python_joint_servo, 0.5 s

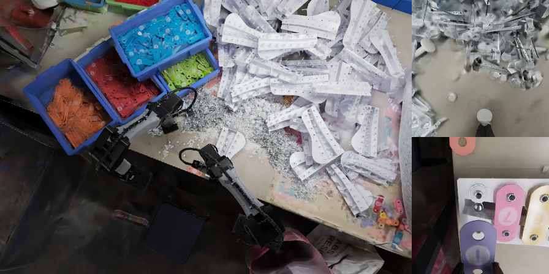R joints 59 99 71 -66 0 -35, 150 -61 81, -3 -5 -100, 100 7 -3, 23. L joints -16 94 52 -43 4 28, 272 219 30, 8 -10 -99, -70 -72 1, 1. Camera 51 -40 1408, 16 7 -98, 41 -91 0
right.servo_j([1.025, 1.720, 1.239, -1.148, -0.002, -0.616])
right.gripper.move(0.023)
left.servo_j([-0.277, 1.632, 0.916, -0.749, 0.072, 0.489])
left.gripper.move(0.001)

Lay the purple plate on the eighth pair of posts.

right.servo_j([1.046, 1.772, 1.236, -1.082, 0.002, -0.571])
right.gripper.move(0.013)
left.servo_j([-0.277, 1.634, 0.913, -0.743, 0.071, 0.482])
left.gripper.move(0.000)
